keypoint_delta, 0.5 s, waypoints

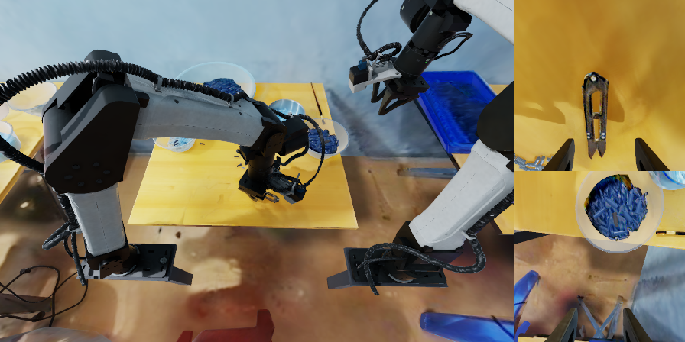R 295 360 410, -13 99 -1, -9 0 100, 41. L 2 521 262, -3 100 -2, -46 -3 -89, 53. Camera 551, -1 85 53, 100 1 0

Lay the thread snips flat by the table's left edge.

R500500500500500495499500504 L503517502505502500510497508
